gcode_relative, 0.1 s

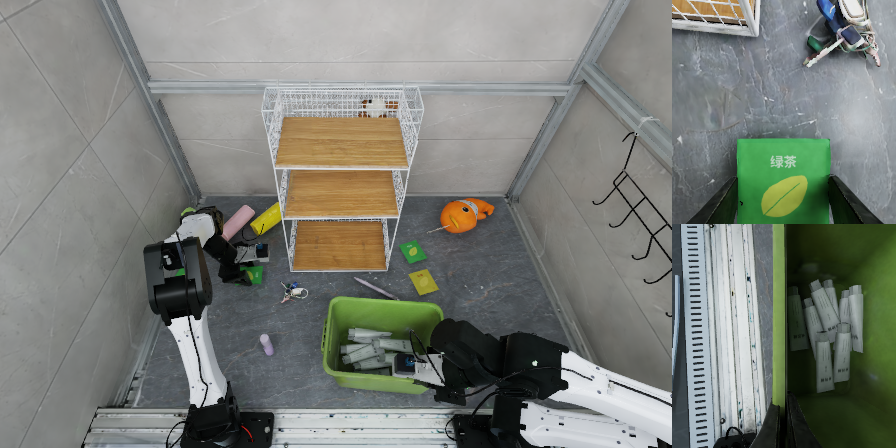R 70 -105 160, 11 50 -86, 99 -8 8, 3. L 394 322 37, -1 -41 -91, -100 -7 4, 61. Camera -129 59 883, 65 1 -76, 1 -100 0

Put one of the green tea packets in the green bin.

T1 G91 G1 X0.0 Y0.0 Z0.0 A0.0 B0.0 C0.0 S0.0
T2 G91 G1 X0.5 Y-0.3 Z0.8 A0.0 B0.0 C0.0 S20.6
